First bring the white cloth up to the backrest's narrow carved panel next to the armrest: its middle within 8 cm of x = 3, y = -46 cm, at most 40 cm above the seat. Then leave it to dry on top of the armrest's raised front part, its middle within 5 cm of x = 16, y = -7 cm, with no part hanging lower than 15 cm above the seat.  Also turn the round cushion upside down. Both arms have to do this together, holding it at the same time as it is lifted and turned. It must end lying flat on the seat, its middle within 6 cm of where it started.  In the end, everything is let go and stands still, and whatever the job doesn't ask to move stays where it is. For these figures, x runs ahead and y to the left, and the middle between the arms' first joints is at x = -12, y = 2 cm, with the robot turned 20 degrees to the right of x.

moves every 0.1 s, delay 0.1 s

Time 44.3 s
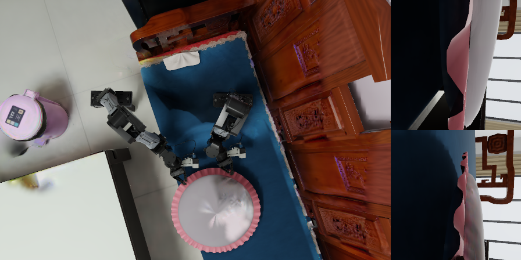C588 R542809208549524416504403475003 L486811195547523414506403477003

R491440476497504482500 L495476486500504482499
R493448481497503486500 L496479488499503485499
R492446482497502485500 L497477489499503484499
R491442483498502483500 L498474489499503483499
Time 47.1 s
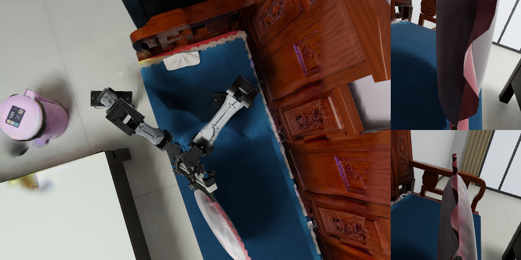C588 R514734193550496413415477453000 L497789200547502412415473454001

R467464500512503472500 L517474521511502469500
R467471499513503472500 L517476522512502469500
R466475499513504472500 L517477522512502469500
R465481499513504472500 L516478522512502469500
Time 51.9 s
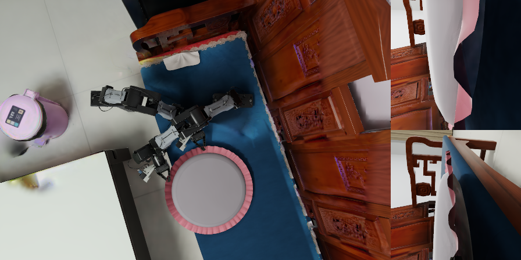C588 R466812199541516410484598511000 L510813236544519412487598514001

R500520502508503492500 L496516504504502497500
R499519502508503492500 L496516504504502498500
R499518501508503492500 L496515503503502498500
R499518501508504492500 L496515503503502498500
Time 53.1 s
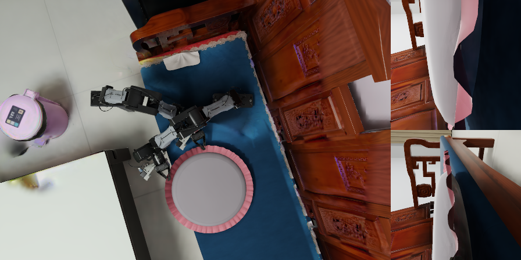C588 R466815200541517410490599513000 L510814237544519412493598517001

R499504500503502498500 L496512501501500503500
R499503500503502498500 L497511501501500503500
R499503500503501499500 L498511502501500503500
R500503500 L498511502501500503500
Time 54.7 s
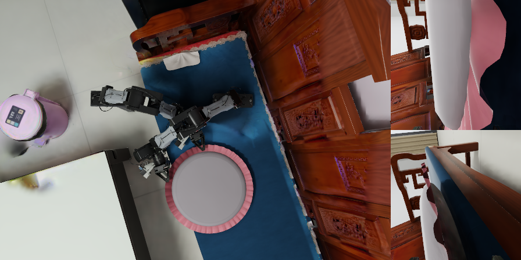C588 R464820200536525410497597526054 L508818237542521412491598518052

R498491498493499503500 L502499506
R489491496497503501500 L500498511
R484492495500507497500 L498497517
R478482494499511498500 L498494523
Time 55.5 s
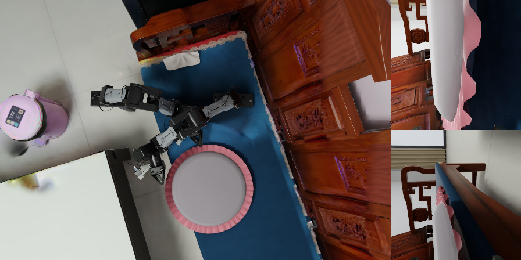C588 R457816197526521406491598519054 L505817242539521410489598518053

R485444500495507505500 L505486523500495498500
R488439501495507507500 L506482522500495497500
R491441502495507507500 L506481520500496497500
R493449503495506506500 L508480518500496496500
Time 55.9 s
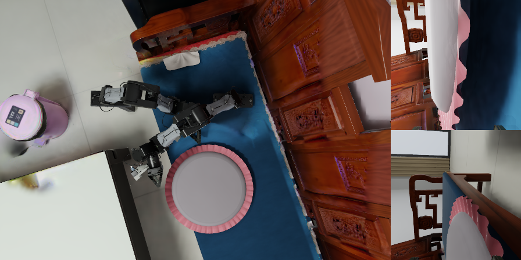C588 R455805196520518404489598516054 L503818246539522411487597518053

R494445504495506507500 L509478515500496495500
R496446505495505507500 L510477513500496494500
R497448505495505507500 L511476512500496494500
R497449505495505508500 L511476510500496493500
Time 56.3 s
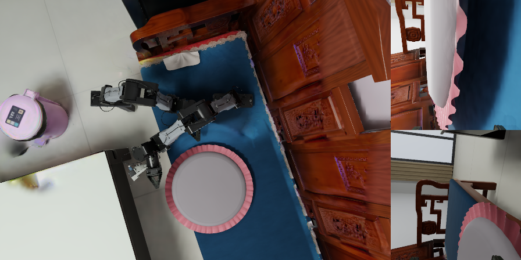C588 R454793196515515402483598513054 L502818249538523411484597518053

R499455506495505507500 L512476509500496492500
R499459506496504506500 L512476508500496492500
R499464506496504505500 L512476508500496492500
R498467506496503504500 L512476508500496492500
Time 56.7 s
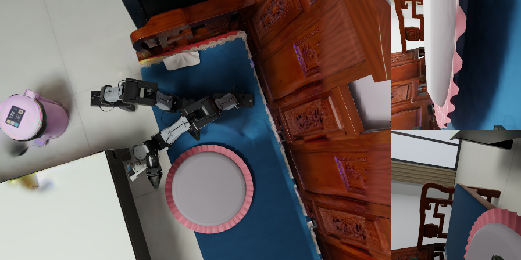C588 R454784197512512401478597510054 L502818250539523411483597518053

R498472505497503503500 L512478506500497492500
R499474505498503503500 L510478502500498492500
R499472505497503504500 L508481499500499493500
R499470505497503504500 L506486499500500495500
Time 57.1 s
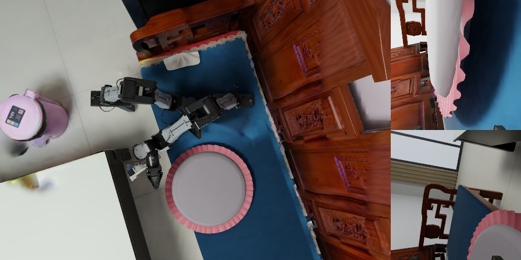C588 R455781197511511401477597509054 L503816252542523412484597518053

R499470505497503504500 L504491498500500496500
R500470505497503504500 L503494498
R499474505497503504500 L503495498
R499477505497502503500 L502496498
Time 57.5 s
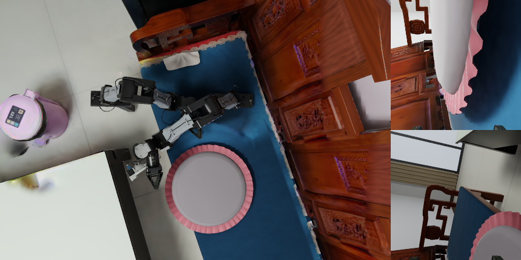C588 R455778198510510401475597508054 L504813252543522413487597518053

R498479504498502503500 L502497498
R499480504498502502500 L501498498
R499480504498502503500
R498480504498502503500
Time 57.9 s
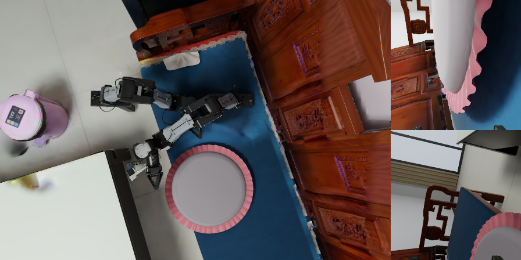C588 R455777198509510401475596507054 L505812252543521413488598518053

R499482503498502503500
R498489503
R498496502
R498500501
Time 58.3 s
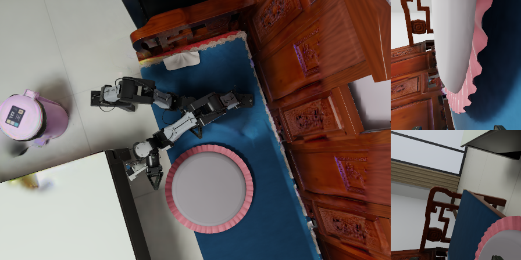C588 R455772198508508401472596506054 L505812252544521413488598518053

R498501501
R498501501
R499501501
R499501501
R499501501
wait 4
L501499505500498503529
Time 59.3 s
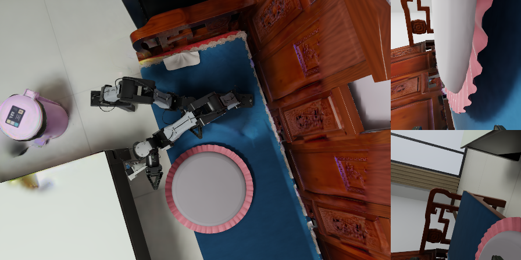C588 R455772198507508401472596506054 L505812252544521413489598518053

L503498509499496505529
L505494517499492509514
L507493526498488514500
L508491535497484517500
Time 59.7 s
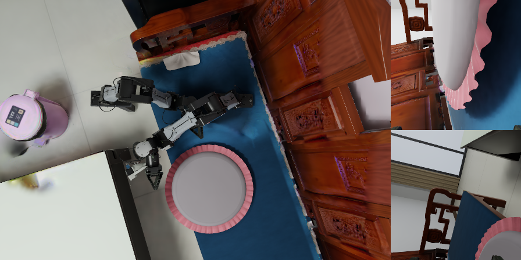C588 R455772198507508401472596506054 L506811254545523414484597518082

L507492539496482519500
L505495540496480520500
L502498540495480521500
L499500540495479521500
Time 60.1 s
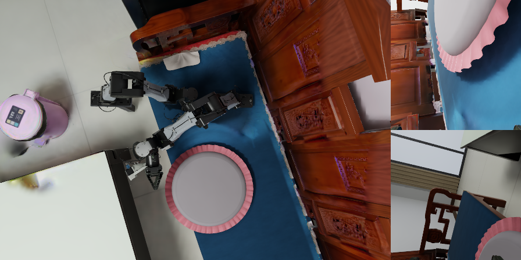C588 R455772198507508401472596506054 L509806265556529422467594511082

L498502540494479522500
L496502540494478521500
L496503540494478521500
L494503540493478520500
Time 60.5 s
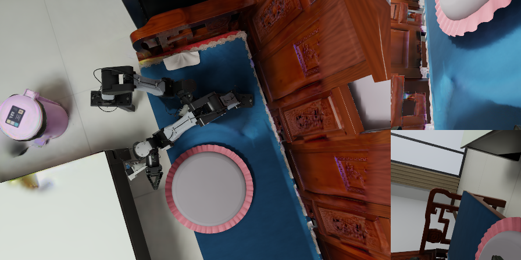C588 R455772198507508401472596506054 L510803277565538434449586499082

L494502540493478520500
L493501540493477519500
L494499539493477518500
L495496539493477516500
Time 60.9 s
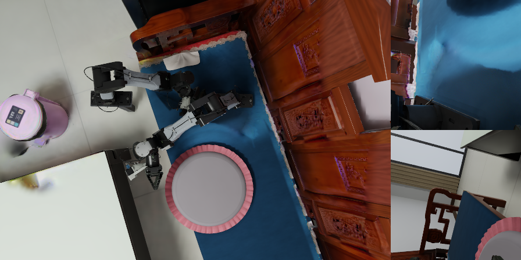C588 R455772198507508401472596506054 L508802289569548447435574483082

L496494539493477516500
L497492538494476515500
L496491538494476514500
L495491537494476513500
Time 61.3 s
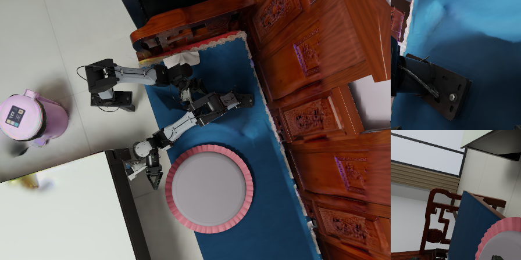C588 R455772198507508401472596506054 L505800300570559460429560464082

L494492538494476513500
L494492536494475513500
L493491535494475513500
L493491534494475512500
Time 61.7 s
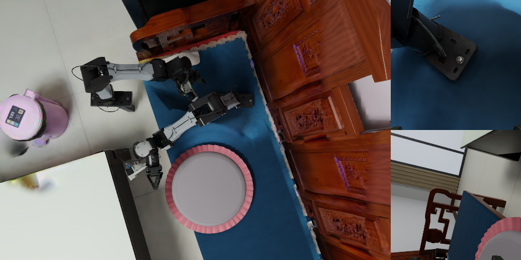C588 R455772198507508401472596506054 L502798311568568473431548445082

L493491534495475512500
L492491533495474512500
L492491532495474512500
L491492532495474512500
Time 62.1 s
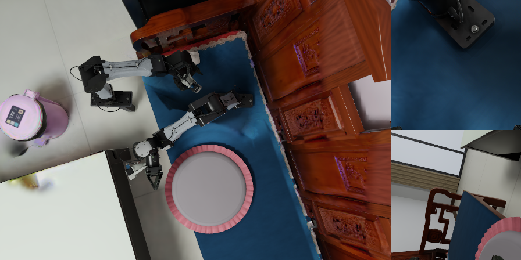C588 R455772198507508401472596506054 L499795319562577485440535429082

L491492532496474511500
L491495530496474512500
L490498529496473513500
L490501529496473513500
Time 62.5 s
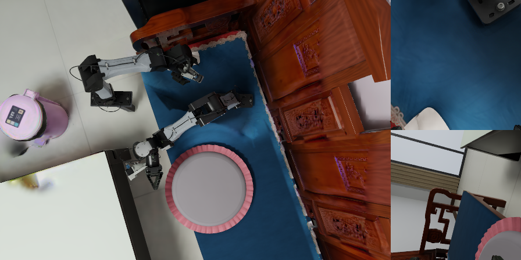C588 R455772198507508401472596506054 L496790327555584497454527415082

L489506529496472514500
L488507528496472514500
L488506527496472514500
L488505526497473513500
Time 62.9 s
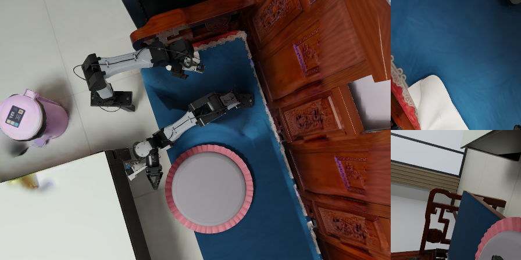C588 R455772198507508401472596506054 L492787334543590506473519406082

L488505526497473512500
L488506524498475511500
L488507522499477511500
L492509517499483508500
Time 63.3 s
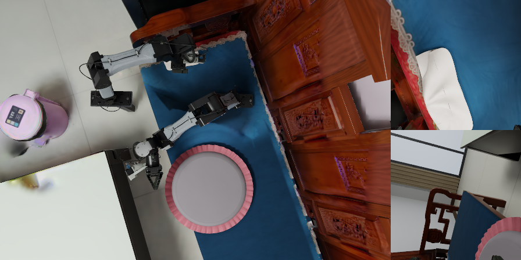C588 R455772198507508401472596506054 L488785339530595512494515401082

L493509515499485507500
L492510513499486508500
L493510512499487507500
L493510512499488507500
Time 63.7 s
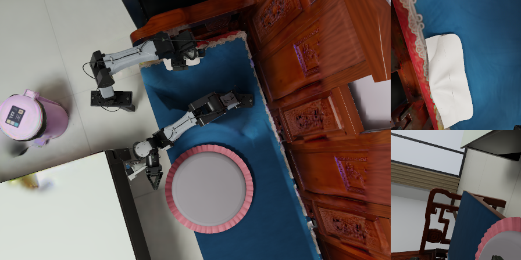C588 R455772198507508401472596506054 L486784342524596515505515401082

L492510512499488508500
L494510511500490507500
L494510511500490506500
L493510511500490507500
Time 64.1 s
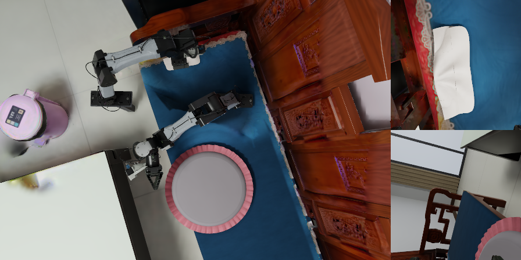C588 R455772198507508401472596506054 L484783344519597517513515402082

L494510510499492506500
L497512508500494505500
L497512506499495504500
L497512505499496504500
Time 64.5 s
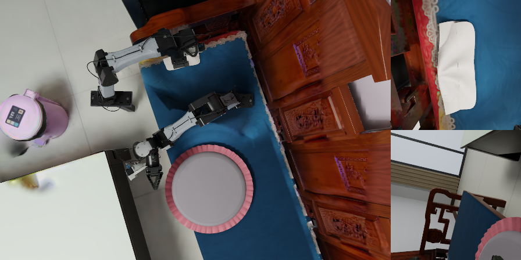C588 R455772198507508401472596506054 L483783345516597518518515403082

L497513505499497505500
L497513505499497505500
L498511504500498504500
L499505503
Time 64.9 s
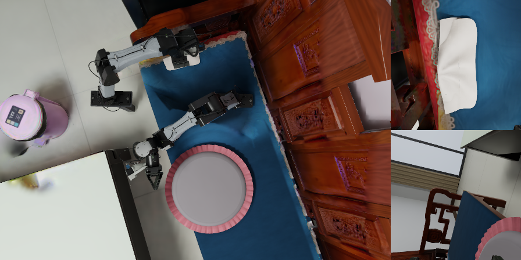C588 R455772198507508401472596506054 L483785346513598518519515403082

L499501501
hold
hold
hold
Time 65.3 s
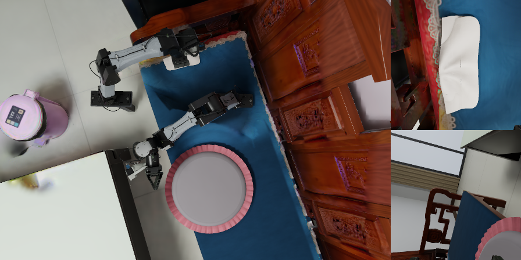C588 R455772198507508401472596506054 L483786346512598519520516403082

L499508501498499501500
L499516502498499502500
L498530504496499505500
L496542505494499508500
L494539502493500508500
L494541502493500507500
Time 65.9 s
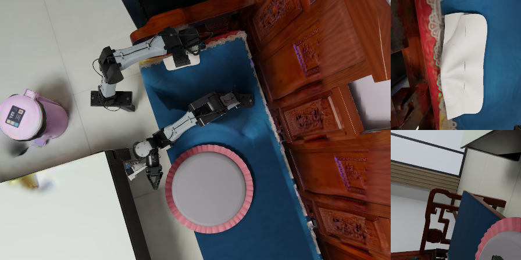C588 R455772198507508401472596506054 L483793349507598517522515404082

L496541501493500506500
L496534499493501506500
L495537497493502506500
L496537497493502505500
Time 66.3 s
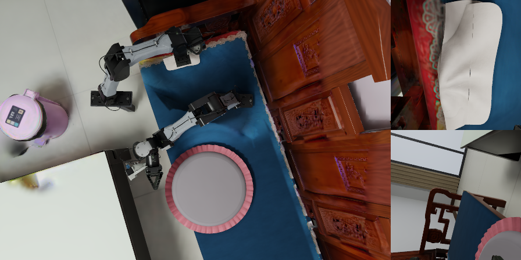C588 R455772198507508401472596506054 L482802352500599514524513404082

L496538496494502504500
L495539495494502504500
L495535493495503502500
L496531492496503502500
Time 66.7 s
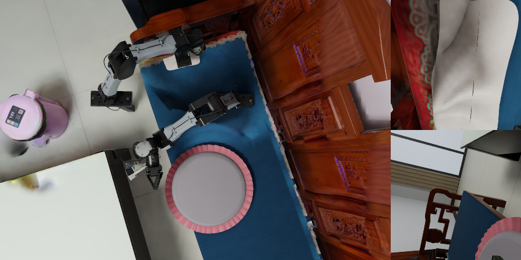C588 R455772198507508401472596506054 L482812353497599511524511404082

L495528492496503502500
L495527492496503502500
L495521492496503502500
L495518492496503501500
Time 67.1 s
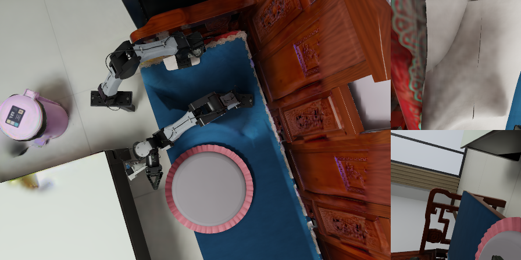C588 R455772198507508401472596506054 L482820353497599511524511404082

L496517492496503501500
L495516492496502501500
L495517492496502502500
L495517492496502501500
